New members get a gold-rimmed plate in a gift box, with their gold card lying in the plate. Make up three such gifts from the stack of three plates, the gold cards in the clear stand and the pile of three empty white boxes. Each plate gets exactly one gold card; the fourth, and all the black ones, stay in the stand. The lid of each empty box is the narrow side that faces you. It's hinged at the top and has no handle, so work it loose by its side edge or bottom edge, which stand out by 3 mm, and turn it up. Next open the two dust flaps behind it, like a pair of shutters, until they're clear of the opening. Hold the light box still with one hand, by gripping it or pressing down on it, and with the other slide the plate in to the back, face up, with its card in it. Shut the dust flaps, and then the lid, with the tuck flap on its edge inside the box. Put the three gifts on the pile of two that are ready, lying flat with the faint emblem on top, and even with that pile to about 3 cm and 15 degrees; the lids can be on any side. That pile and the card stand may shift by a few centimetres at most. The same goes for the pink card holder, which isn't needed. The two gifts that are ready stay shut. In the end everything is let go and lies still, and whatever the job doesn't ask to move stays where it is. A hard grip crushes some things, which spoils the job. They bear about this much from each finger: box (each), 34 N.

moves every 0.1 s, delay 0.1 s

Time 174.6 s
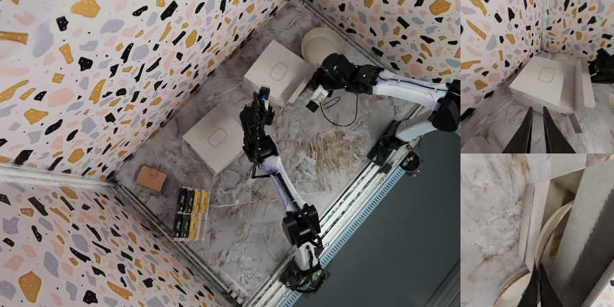C581 R575762362449582524426443535003 L531742343524539589597498475015

R503502499 L505501511504503500500
R503502498 L504500511504503500500
R503502499 L504501510504503500500
R502502499 L504501510503503500500
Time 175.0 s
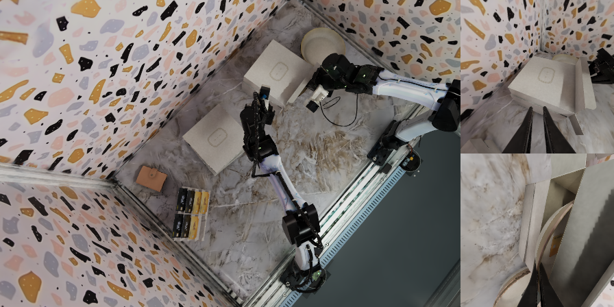C581 R575762362449582524426443535003 L532742344524539589597498474015

R502502499 L504501509503503500500
R502502499 L503501506
R502502499 L501500502
R502502499
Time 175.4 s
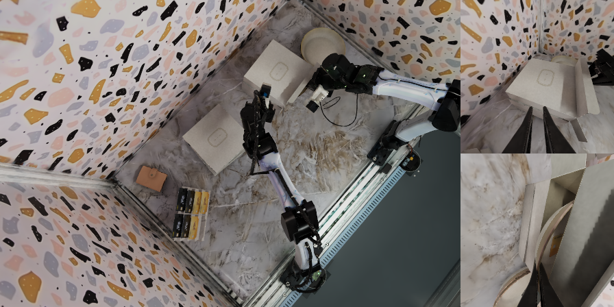C581 R575762362449582524426443535003 L533742346527536589596499472015

R502502499
R502502499
R502502499
R502502499
R503501499499500499515 L507502512
R503499498499500499515 L516505524
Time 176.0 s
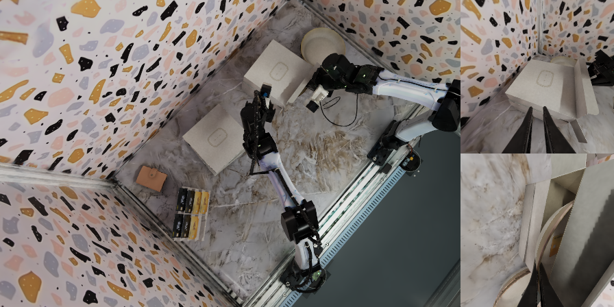C581 R575762362449582524425443535005 L533742347527535589596499471015

R503498498500500499512 L523508534
R499495500 L520512526497499499500
R499495501 L517520524496498499500
R499494501 L512525523495496499500
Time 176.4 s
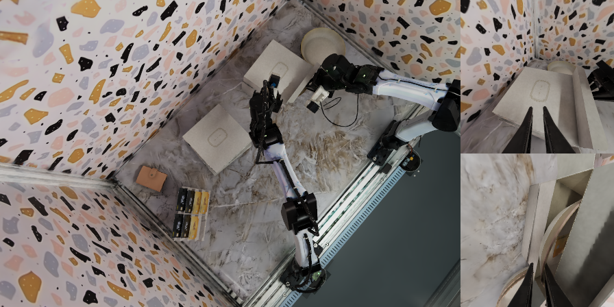C581 R576763361451584523424445536017 L543742357531533589594500467015

R499495501 L506522519496495500500
R501488500 L499529510495495500500
R504480499 L498533503495496500500
R508473497 L496532500497496500500
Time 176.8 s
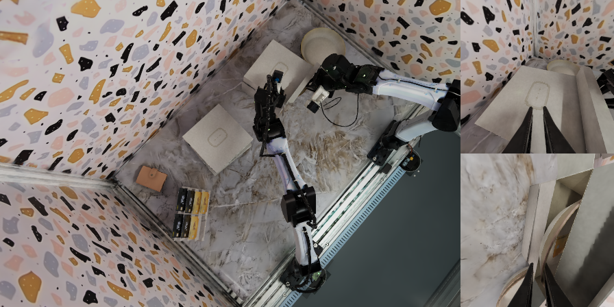C581 R576762361451584523424446536017 L544748362530534589595499469015

R511468495 L496536500497497501500
R513467495 L496537498497497501500
R514469495 L495533497498497501500
R514475492494501504500 L495524497499497501500
